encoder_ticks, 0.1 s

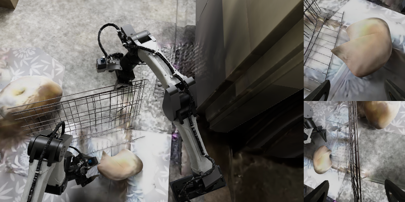R joints 13 152 142 -78 -32 -72, 480 -99 388, -8 53 -84, 99 -4 -12, 89. L joints -29 168 43 68 38 40, 208 66 105, 8 -74 -66, -99 -14 4, 84. Camera 50 28 1273, 31 -26 -91, -31 -94 16
2191,3774,3663,1162,1681,1225,89,1717,3965,2534,2825,2477,2508,84

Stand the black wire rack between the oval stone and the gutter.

2197,3790,3670,1122,1655,1216,88,1705,4026,2513,2973,2468,2471,85
